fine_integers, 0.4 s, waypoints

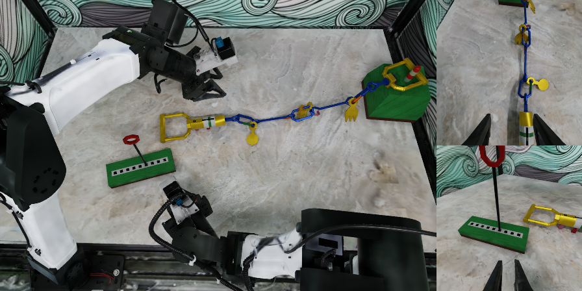R 172 99 88, 79 56 -26, 58 -81 -1, 12. L 410 -1 157, 16 -70 -69, -98 -17 -5, 46. Camera -2 -18 698, 42 3 -91, 2 -100 -2
17213,9930,8764,-21280,-6767,-16287,1223,41009,-89,15695,19153,-16506,8639,4644

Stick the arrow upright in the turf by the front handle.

17214,9950,8786,-21286,-6774,-16285,1120,40951,-272,15206,19057,-16403,8427,4752
